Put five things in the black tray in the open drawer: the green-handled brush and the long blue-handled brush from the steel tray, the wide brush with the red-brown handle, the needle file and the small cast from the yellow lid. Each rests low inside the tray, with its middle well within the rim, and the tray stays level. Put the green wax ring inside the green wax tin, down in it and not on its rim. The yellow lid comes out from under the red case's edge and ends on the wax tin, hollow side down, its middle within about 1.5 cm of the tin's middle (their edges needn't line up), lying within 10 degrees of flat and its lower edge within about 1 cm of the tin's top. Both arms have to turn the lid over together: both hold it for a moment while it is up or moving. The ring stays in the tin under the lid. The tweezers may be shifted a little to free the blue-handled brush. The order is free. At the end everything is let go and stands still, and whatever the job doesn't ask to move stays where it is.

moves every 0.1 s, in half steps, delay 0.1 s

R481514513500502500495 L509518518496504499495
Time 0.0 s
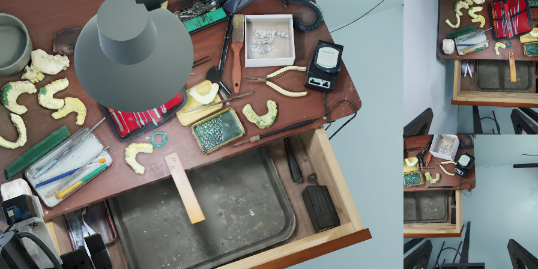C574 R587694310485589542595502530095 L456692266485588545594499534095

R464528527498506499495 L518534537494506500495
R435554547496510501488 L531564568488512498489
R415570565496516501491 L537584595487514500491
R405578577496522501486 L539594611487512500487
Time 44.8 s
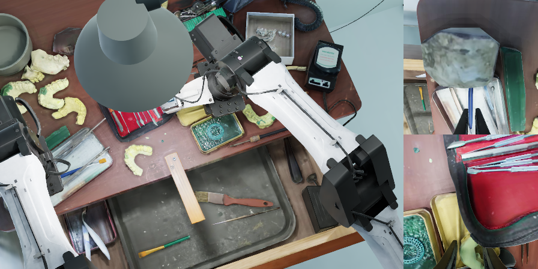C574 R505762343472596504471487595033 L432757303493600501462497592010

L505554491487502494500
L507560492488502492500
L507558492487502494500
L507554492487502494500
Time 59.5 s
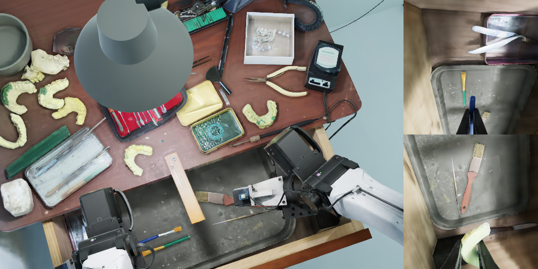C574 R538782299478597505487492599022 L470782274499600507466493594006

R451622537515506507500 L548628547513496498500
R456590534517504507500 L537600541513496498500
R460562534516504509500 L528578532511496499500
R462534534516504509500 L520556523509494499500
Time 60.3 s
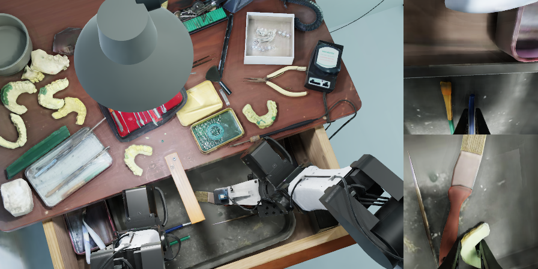C574 R531802304475596510488486598034 L478801281499599514465486593015

R516428495 L480458483
R528380490 L464416474
R537344489 L453386471
R543334484 L451376462494502498500
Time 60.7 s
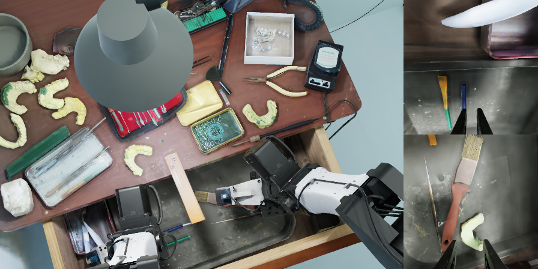C574 R531783304472595514489482598034 L471786281496598519463481591014

R556344476498502493500 L458380453489506495500
R559356472493500489495 L465384451487506494500
R551356476491500489495 L469382452486508491500
R525370500492510493492 L471380453488508492500
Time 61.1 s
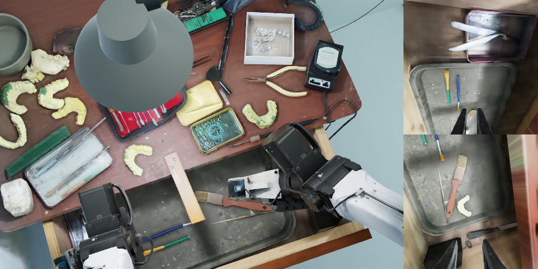C574 R537759304472595515491482598029 L462765278495598518462481591014

R507386517492522498494 L472378456488508492500
R494426527489542503493 L471386485505506497517
R487454536487560507500 L474392515522506503517
R476482549485574508495 L474404550539512504526
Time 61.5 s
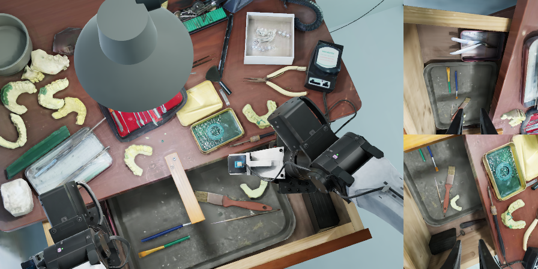C574 R533745310471594518504483598021 L456748278493597523463476590030

R465496565487580508500 L469410578551516505517
R454498580490584512500 L463412604562522509525
R449496591494586513500 L460408622572528512517
R444494593495586515495 L460398634578536518526
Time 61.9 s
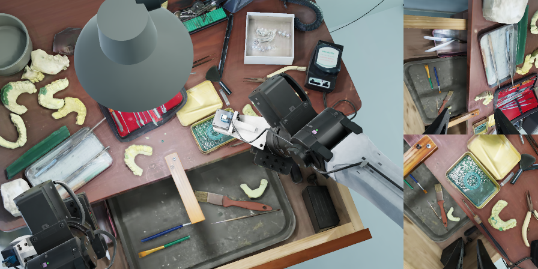C574 R526746322473594521541491591018 L452737288492589545469455584063

R442496593496586513495 L458386642585542522518
R443502587496586513494 L458378646591552531509
R446508586496586513500 L459378644595560538500
R460522569495572509500 L466384630594564548500
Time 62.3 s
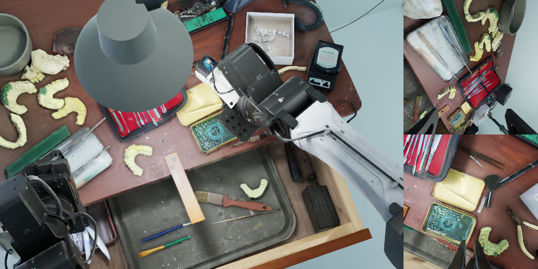C574 R515747337475593529573499568010 L446724305496566575489425565081

R471532558498558508500 L475382614596566555500
R486540539499538502500 L486394584582558553500
R491542529501524498500 L497412556567548546500
R495524522504514499500 L502438532546534533500
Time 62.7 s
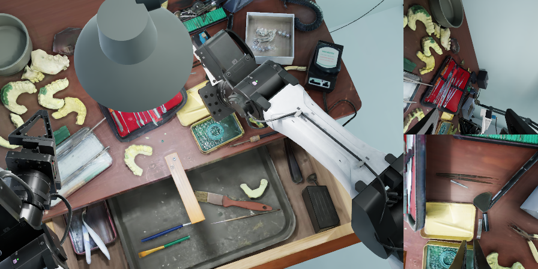C574 R511755344479593529586503551010 L442712318508534594519407532081

R497506518507510498500 L504458520530522524500
R497492516508508500500 L503476511520514517500
R497490516509506499500 L500488508515510511500
R498492514509506499500 L500492508512508510500
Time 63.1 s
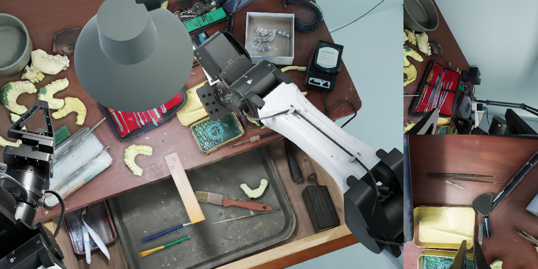C574 R511756344480593529587504549010 L442709319511528595525407525081

R498492514509506499500 L498496506510508507500
R500494513509506499500 L498498506508508507500
R500494513509504499500 L498498506508508507500
R500496513509504499500 L498498506508508507500
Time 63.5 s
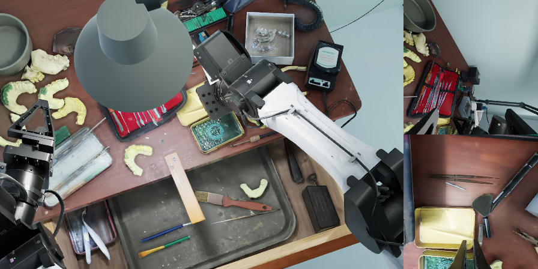C574 R510756345479593530587504549010 L442708320511528595526406524081

R501496511507504498500 L496498505508506507500
R501496511507504498500 L496498507508506507500
R501496511507504498500 L496498507508506507500
R501496511507504498500 L496498507508506507500
R501496511507504498500 L496498507508506507500
R501496511507504498500 L496498507508506507500
R501496511507504498500 L496498505508506507500
